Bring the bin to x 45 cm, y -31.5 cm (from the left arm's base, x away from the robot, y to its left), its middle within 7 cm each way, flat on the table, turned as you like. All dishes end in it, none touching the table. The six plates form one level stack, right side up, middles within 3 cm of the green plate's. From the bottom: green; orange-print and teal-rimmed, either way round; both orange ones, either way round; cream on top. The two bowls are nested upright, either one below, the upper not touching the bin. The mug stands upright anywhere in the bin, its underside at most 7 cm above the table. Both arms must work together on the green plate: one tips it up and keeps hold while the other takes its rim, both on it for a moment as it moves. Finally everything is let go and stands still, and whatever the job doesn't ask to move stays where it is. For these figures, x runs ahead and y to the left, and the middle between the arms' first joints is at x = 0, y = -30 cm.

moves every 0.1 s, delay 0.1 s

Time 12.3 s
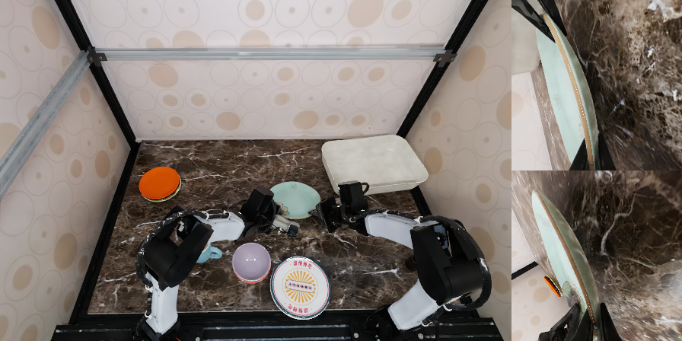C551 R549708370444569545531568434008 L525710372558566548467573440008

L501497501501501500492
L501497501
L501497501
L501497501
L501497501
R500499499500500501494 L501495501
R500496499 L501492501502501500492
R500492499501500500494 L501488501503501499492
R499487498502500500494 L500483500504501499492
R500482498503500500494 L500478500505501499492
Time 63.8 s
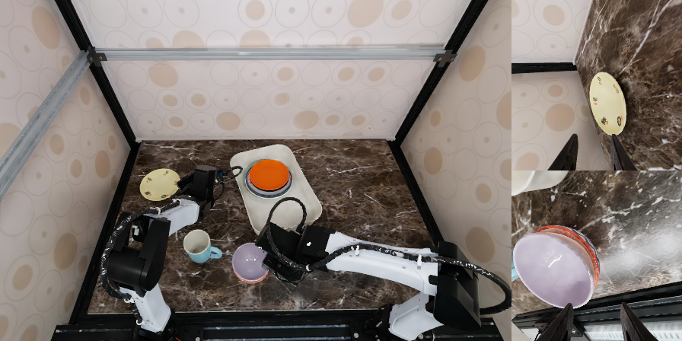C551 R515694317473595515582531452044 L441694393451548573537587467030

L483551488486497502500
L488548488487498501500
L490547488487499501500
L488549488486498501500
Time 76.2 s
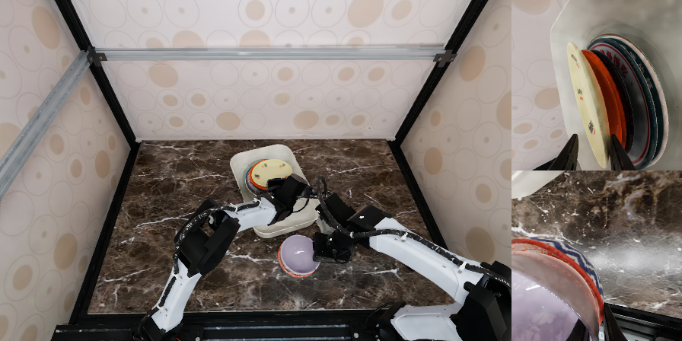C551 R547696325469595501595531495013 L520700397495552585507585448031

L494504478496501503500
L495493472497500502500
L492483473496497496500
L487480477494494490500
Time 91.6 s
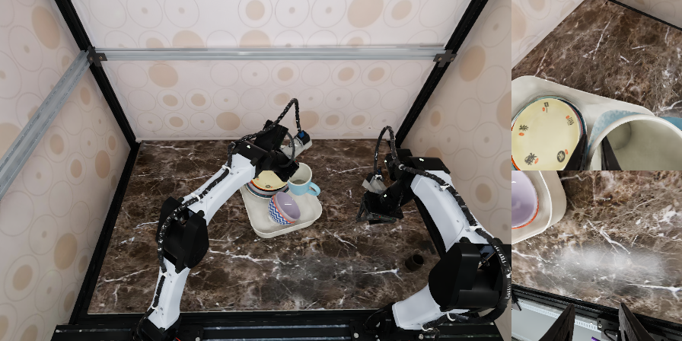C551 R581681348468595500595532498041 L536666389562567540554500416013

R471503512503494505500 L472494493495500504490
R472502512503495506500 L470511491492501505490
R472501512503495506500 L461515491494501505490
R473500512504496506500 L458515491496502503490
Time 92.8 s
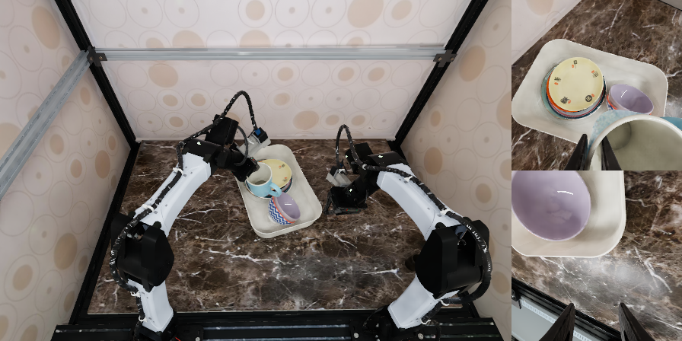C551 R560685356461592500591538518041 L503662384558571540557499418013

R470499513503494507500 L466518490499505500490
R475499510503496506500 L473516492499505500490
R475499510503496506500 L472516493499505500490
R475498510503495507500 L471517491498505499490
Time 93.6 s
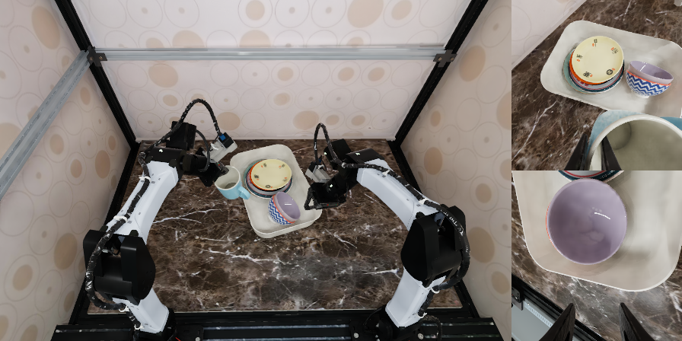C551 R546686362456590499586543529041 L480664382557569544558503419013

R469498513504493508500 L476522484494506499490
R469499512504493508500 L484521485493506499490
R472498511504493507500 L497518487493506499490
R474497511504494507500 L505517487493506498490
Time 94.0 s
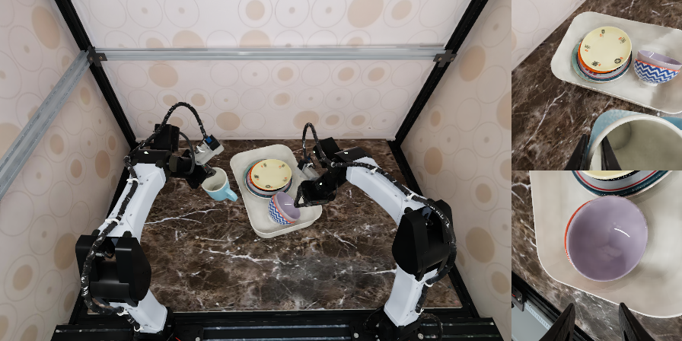C551 R538688365452588499582545535041 L471665381556569545558505419013

R477497509504494507500 L507517488493505497490
R484497506503495506500 L507517489493505497490
R486497505502496505500 L507517489493505497490
R487497505502496505500 L505515491493504498490
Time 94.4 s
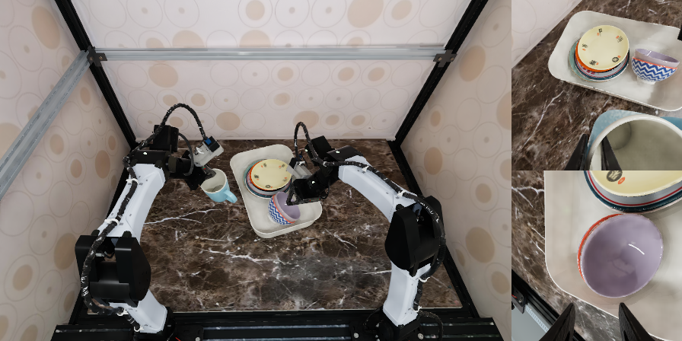C551 R532688367450587499579547539041 L472666380558569543556504417013

R485497505502495505500 L504512494494502499490
R486497505502495505500 L502510497496501499490
R486497505503495505500 L501509500497500500490
R487497504502495505500 L501508501
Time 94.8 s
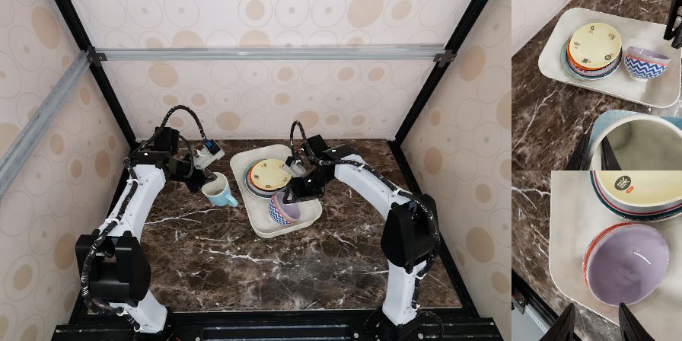C551 R530688369449586498578547541041 L472667378560570539554501416013

R489497502502496505500 L500506502
R491497502502497504500 L500504502
R494497501501498504500 L500502501
R495497501501498504500
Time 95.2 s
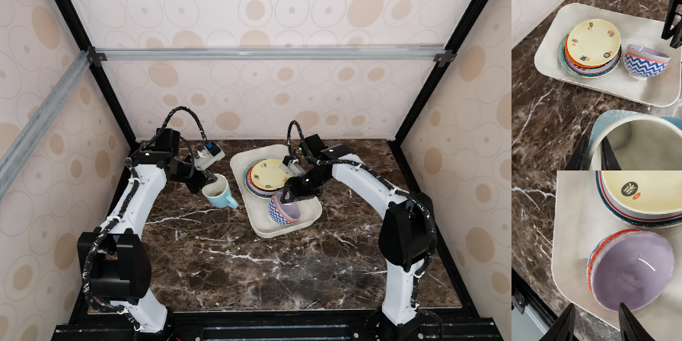C551 R528688370448585498577548543041 L473669378560570538554499416013

R495497501501498504500
R495497501501498504500
R496498501501498503500
R498499501
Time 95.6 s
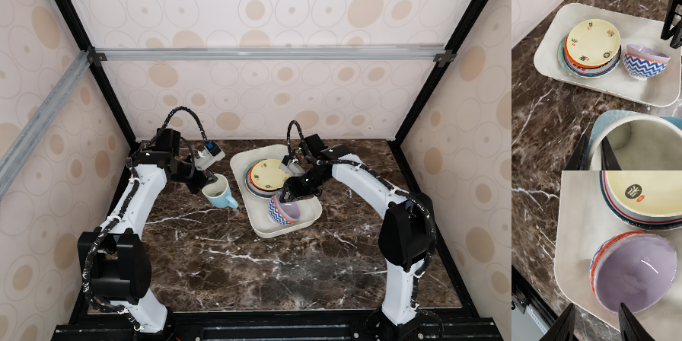C551 R527688370446584498575549544041 L473669378560570538554499416013

hold
hold
hold
hold
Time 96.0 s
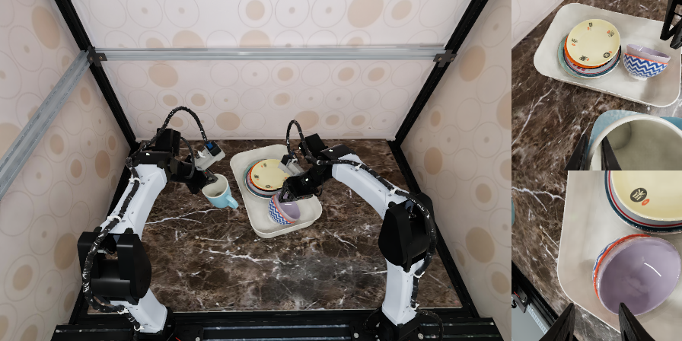C551 R526687370445583498574550545041 L473669378560570538554499416013

hold
R495511498
R489520497
R487527495
R485531494
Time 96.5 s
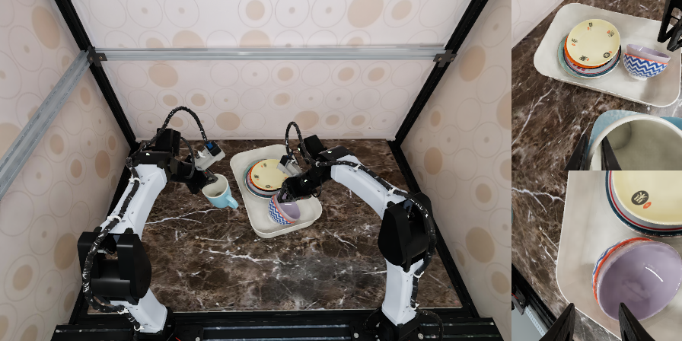C551 R525690370444583498573550546041 L473669378560570538554499416013

R486529496
R486527498
R491519499
R496512500
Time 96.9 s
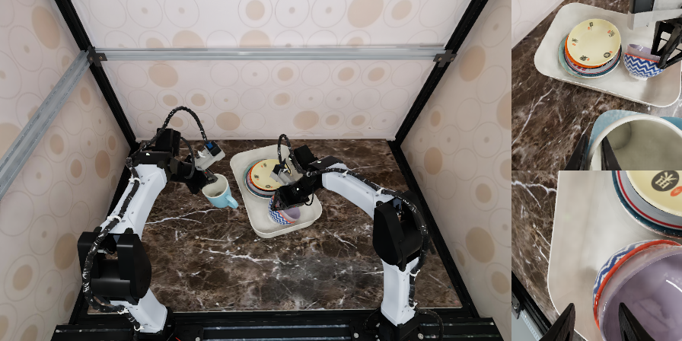C551 R520698368444583497572551547041 L473669378560571538554499416013

R500507501500503498460
R502505500500503498460
R503505499499502498483
R503505499500502498488
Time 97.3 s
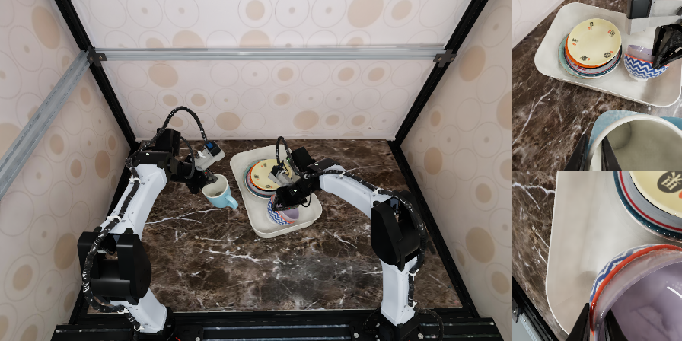C551 R519699368444583497573551546014 L473669378560571538554499416013

R503505499500502498488
R503505499500501498488
R503505498
R503505498
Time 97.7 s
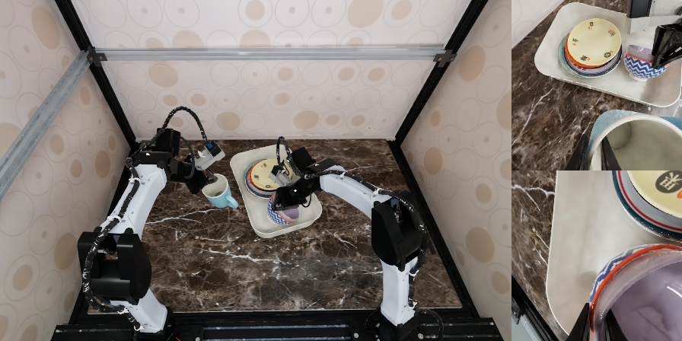C551 R519699368443582498573551545014 L473669378560571538554499416013

R503505498
R503505498
R503501498501500495490
R503497498502500493490
R504497498504500488490
R506496498506499484490
R510496500507499480490
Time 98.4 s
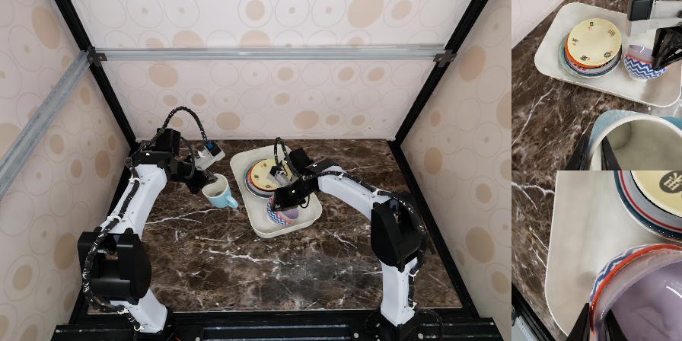C551 R518699368446584499574548547014 L473669378560571538554499416013

R513495502507500479490
R515496504509500478490
R516496505510499479490
R517496506510498479490
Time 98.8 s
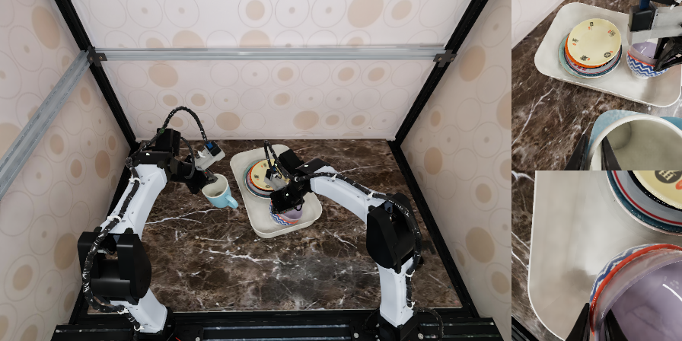C551 R520700366464593504581529551014 L473669378560571538554499416013

R517496508510498479490
R518498508510499478490
R520500507511499477490
R519501507511499477490
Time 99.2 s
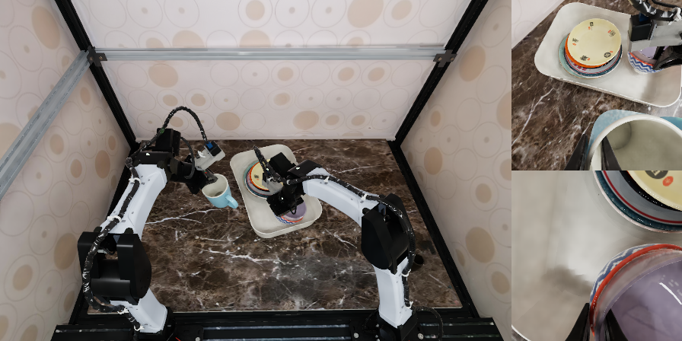C551 R522702367481598511583510554014 L473669378560571538554499416013

R518501507510499478490
R516498508508499483490
R515497507507499485490
R514498507507500486490
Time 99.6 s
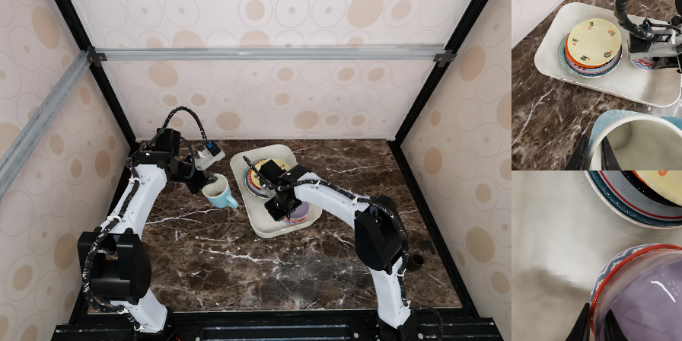C551 R524705367496598518582493556014 L473669378560571538554499416013

R514499507507500485490
R513500507508500484490
R512501507507500484490
R512498506506500488490
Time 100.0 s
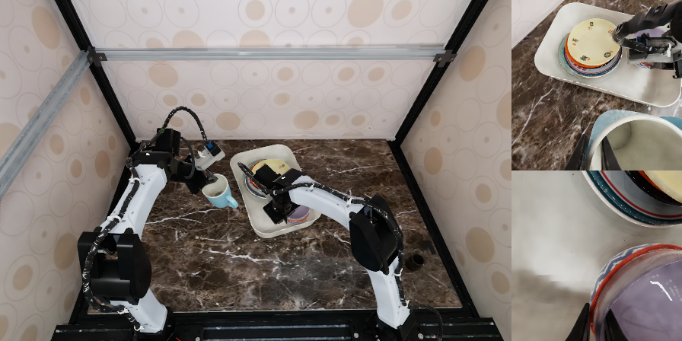C551 R526707368507597523579480557014 L473669378560571538554499416013

R511496506504501491490
R511495505503501494490
R511495505502502494490
R510494505502502494490
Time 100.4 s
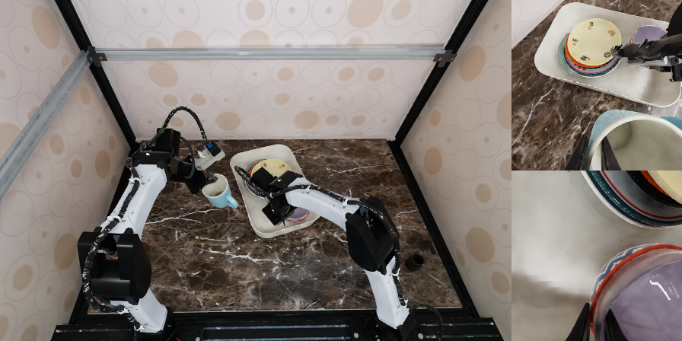C551 R526708368511596526578475558014 L473669378560571538554499416013

R510494505502501494490
R508494504502501495490
R506493503502501497490
R503493503
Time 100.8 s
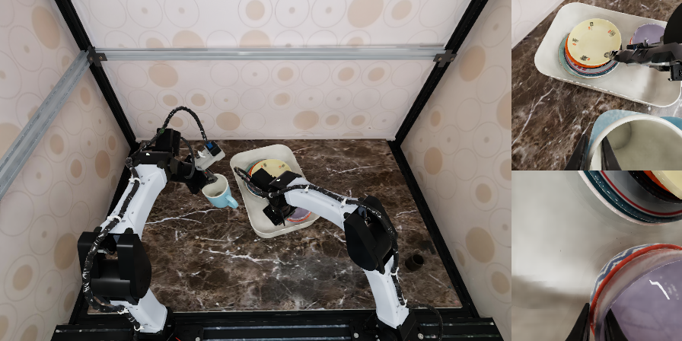C551 R528708368516595526577472557014 L473669378560571538554499416013

R500493503
R499493505
R498493505503500502490
R498494504
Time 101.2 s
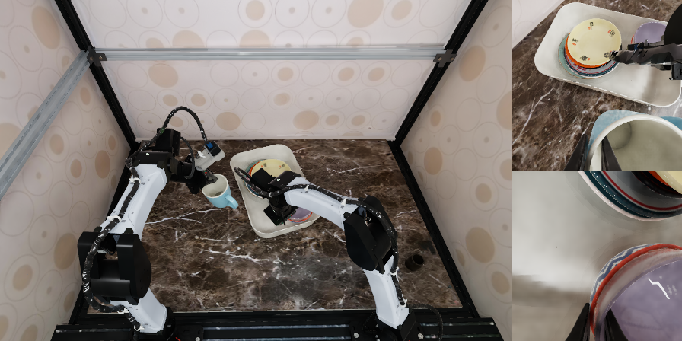C551 R529708368517595526577471557014 L473669378560571538554499416013

R498496503
R498496503
R498496503
R499496502
R499496501
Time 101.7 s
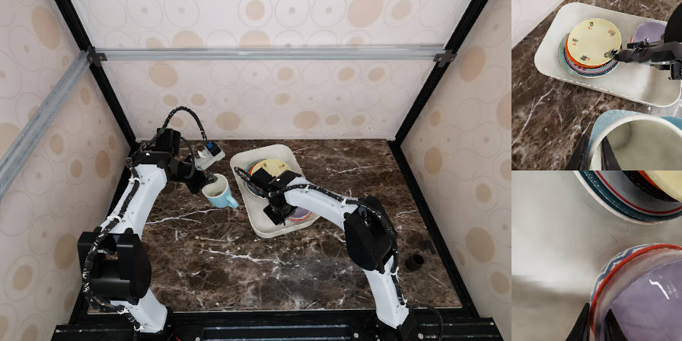C551 R528707368517595527577471557014 L473669378560571538554499416013

R500496500
R500496500
R501497500
R501496500
R500497499
R500497499
R500497499
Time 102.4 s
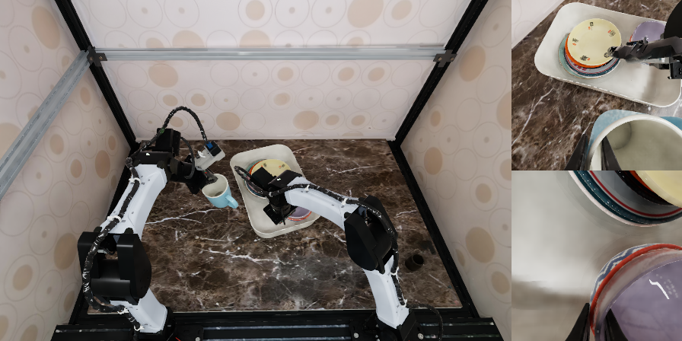C551 R528707369516595527577471557014 L473669378560571538554499416013

hold
hold
R501502498
R501502498
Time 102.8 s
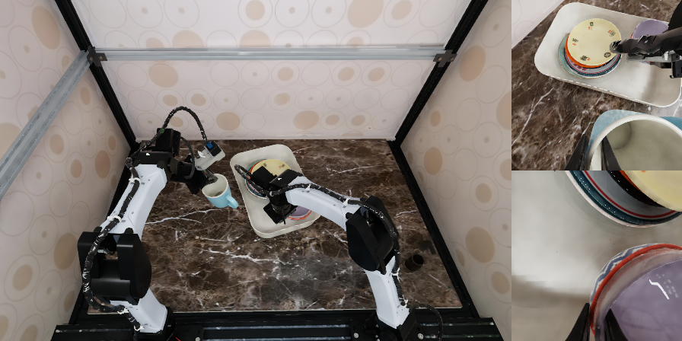C551 R528706369516595528577471556014 L473669378560571538554499416013

R500502498
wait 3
R500504499496500499490
R500506499493500499490
R499507499491500499490
R498510500490500499490
R498516498490500499490
R499520495490500498490
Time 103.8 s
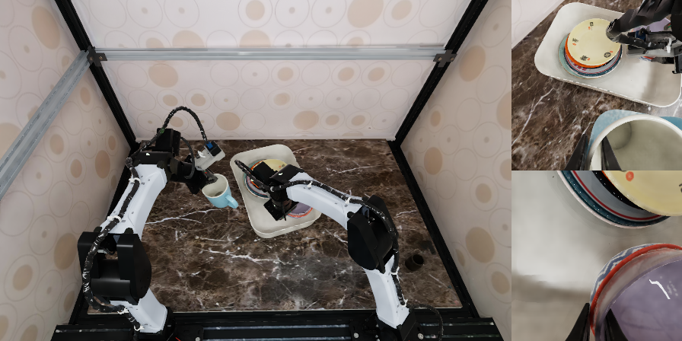C551 R528703370515595526578472556014 L473669378560571538554499416013

R499520493491499498516
R497517495493499499516
R496515497494499500513
R498518495493500499500
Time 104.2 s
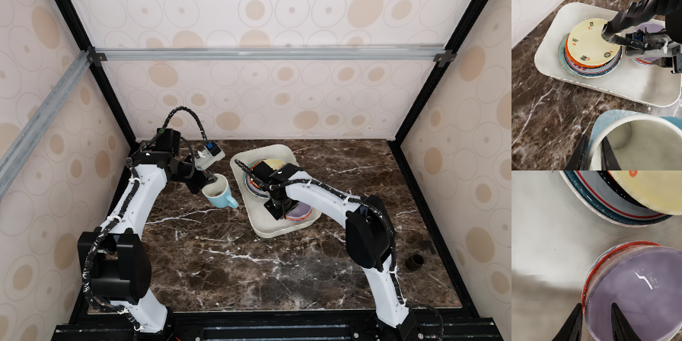C551 R528703370516596525577473557028 L473669378560571538554499416013

R500520493493500499500
R500515493494500499500
R499507495497500500500
R499502496
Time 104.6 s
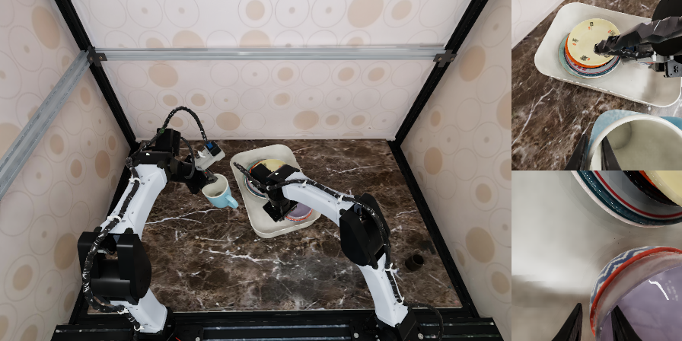C551 R528708369517596520577474559028 L473669378560571538554499416013

R497489496
R494478494
R492466493
R490460492
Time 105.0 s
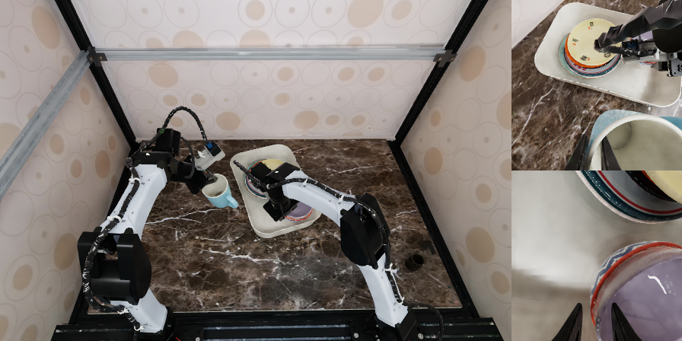C551 R528704369517597519577475559028 L473669378560571538554499416013

R493458486499500503500
R497458484498499504500
R501468485498500504500
R509462485500499507522 L508501501499501500490
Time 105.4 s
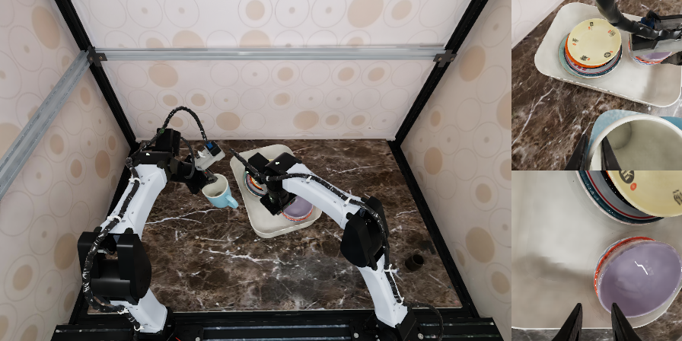C551 R525694367514597518577478560028 L473669378560571538554499416013

R515454485501499511522 L515502501498502501490
R517452486503498512512 L517502502498502501490
R527460488503498512500 L520502505498502502490
R534476489503498509500 L521503508497502503490
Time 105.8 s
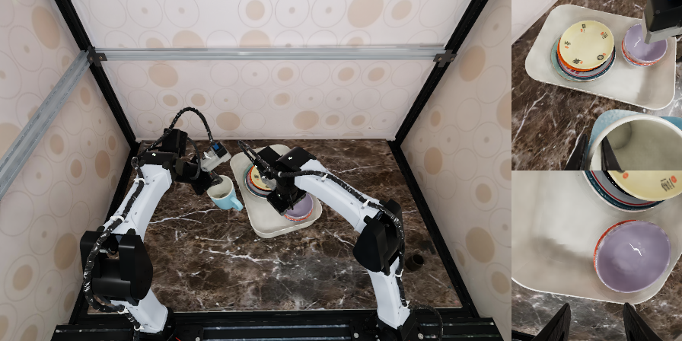C551 R528686363508598517578484561049 L477669377561571536552499414013

R539488489502497508500 L523503510497502504490
R525490496503497507500 L516503508497501503490
R523488498505497508500 L516504506496500503490
R524488498506496508500 L517504506496500504490
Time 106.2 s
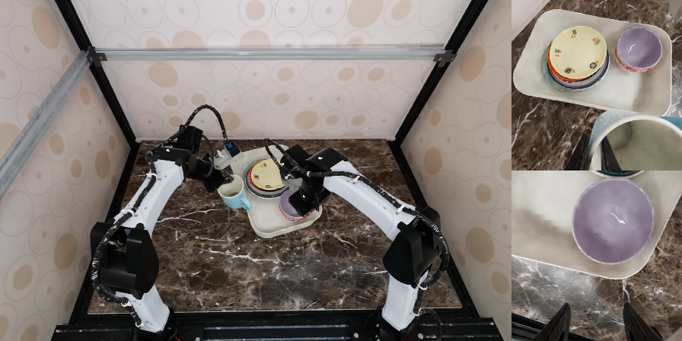C551 R542682359503599514579489560049 L485670378561573532548499412013

R534490493505496508500 L523504507496501504490
R525487497506497507500 L518503506497501504490
R525487498506497507500 L517505505496500504490
R526489497506496507500 L517505506496500504490
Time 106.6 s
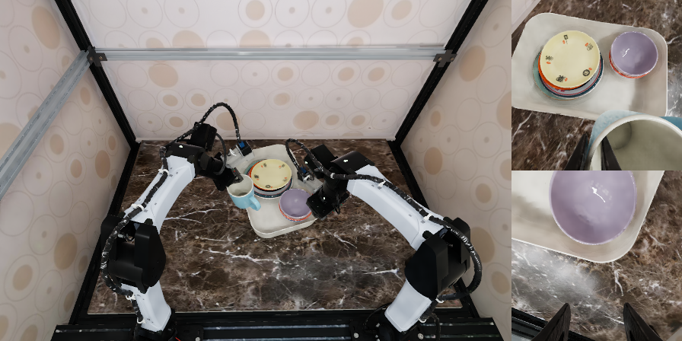C551 R553681356498599515579492560049 L492671379560575528545498411013

R534493492504496507500 L523505507496501505490
R526491496505497506500 L518505506496501504490
R525490496505496507500 L517506505496500504490
R523492496505495507500 L514506504496500504490
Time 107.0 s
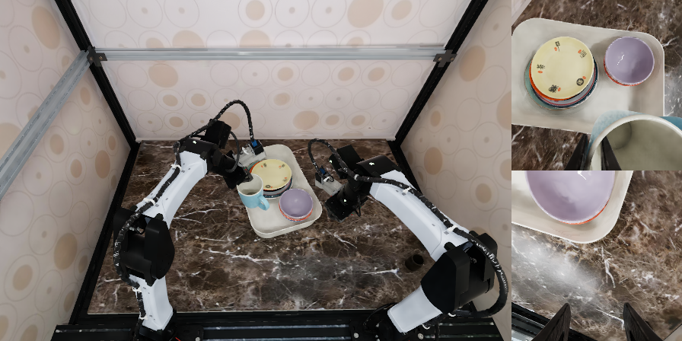C551 R565680354494599515580496560049 L500671380559577525542498409013

R528494493504495506500 L516505505496500505490
R526493494505495505500 L516505505496501504490
R518492495505494505500 L512506504496500504490
R513494496504495505500 L507506503496499504490
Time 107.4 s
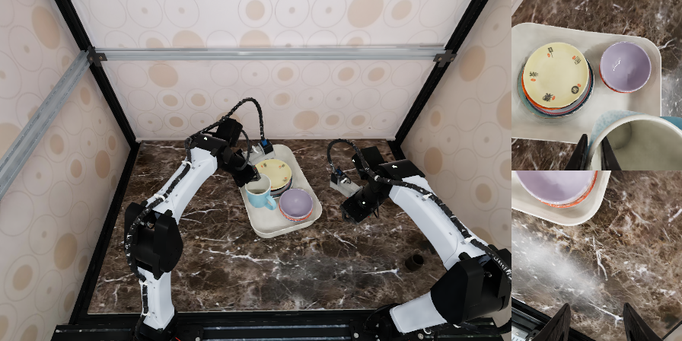C551 R574680352490598516579499561049 L506671380558579522540497408013

R510495497504495504500 L504506503497499504490
R508496496503496503500 L504505503497499503490
R506496496503496503500 L503505503498499503490
R506495496503497503500 L503505503498499503490
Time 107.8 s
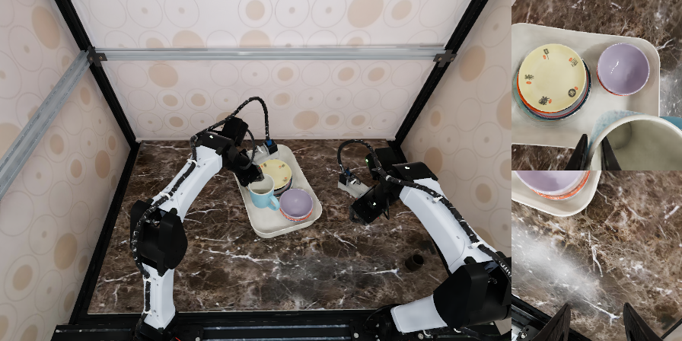C551 R579679352487598516578500562049 L508672380556580520539496408013

R506496495503498503500 L503504503498500503490
R506496494503498503500 L503504504498500503490
R504496495502498502500 L503504504498500502490
R501495496502498502500 L501505503498499502490
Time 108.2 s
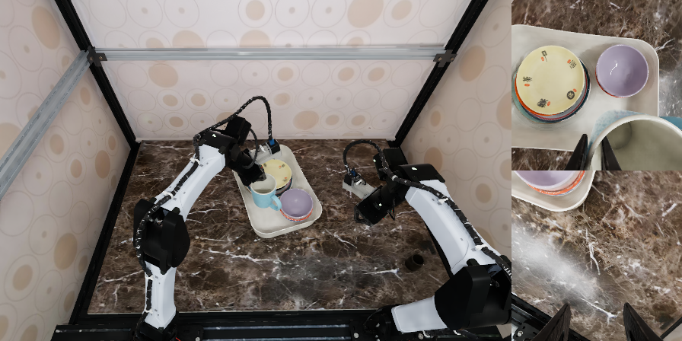C551 R582679351485598517578501563049 L509672381556581520539496408013

R499496497502498502500 L499505502498499502490
R498496497502498502500 L499505502498499502490
R498496498503499502500 L499505502
R498496498503499502500 L499505503
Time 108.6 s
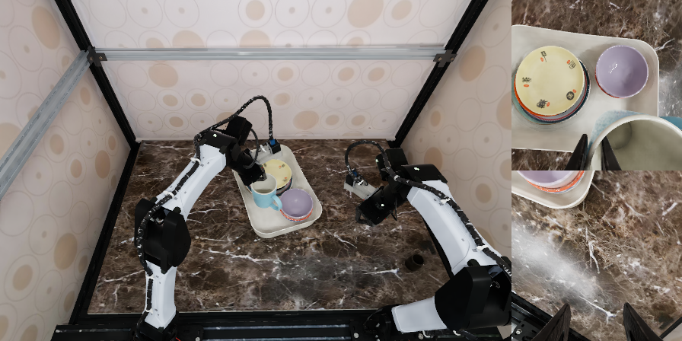C551 R583679351485598516577502563049 L510672381556581519539495408013

R498496498503499502500 L499504502
R498496499 L499503502
R498498500
hold
